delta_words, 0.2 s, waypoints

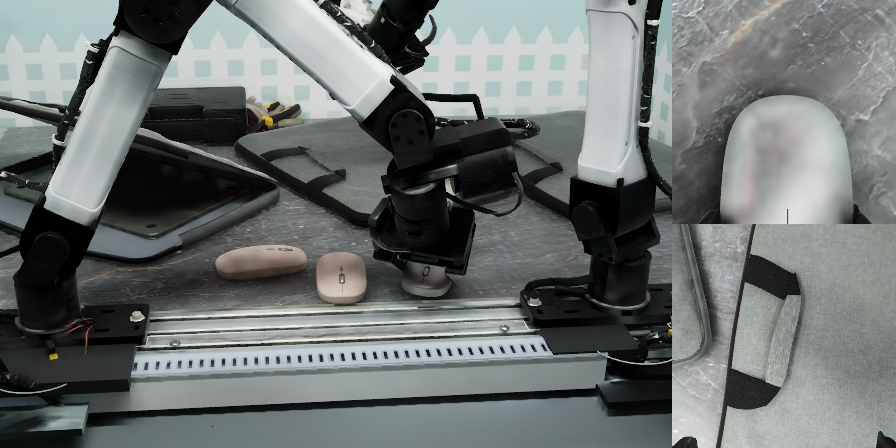R 32 332 1231, -38 80 46, 76 -1 65, 78. L 109 480 962, 16 83 53, 94 3 -33, 57. Camera 502, 0 40 91, 100 0 0

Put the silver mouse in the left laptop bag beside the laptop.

R right 0 open 1 L left 22 up 68 away 14 tipaway 0 close 41
